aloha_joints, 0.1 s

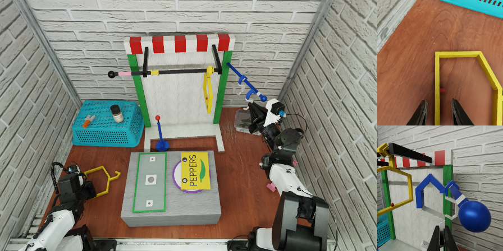R joints -13 79 42 57 -38 13, 412 -289 361, 86 45 26, 46 -89 0, 5. L joints 14 52 9 -3 -6 -6, 234 379 45, 65 27 -71, 38 -92 0, 30. Camera -115 -57 903, 62 0 -78, 0 -100 1
[0.248, 0.911, 0.157, -0.045, -0.101, -0.105, 0.33, -0.225, 1.381, 0.739, 0.995, -0.672, 0.220, 0.06]

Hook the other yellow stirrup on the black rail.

[0.268, 0.948, 0.160, -0.002, -0.093, -0.091, 0.34, -0.225, 1.381, 0.739, 0.995, -0.672, 0.220, 0.00]
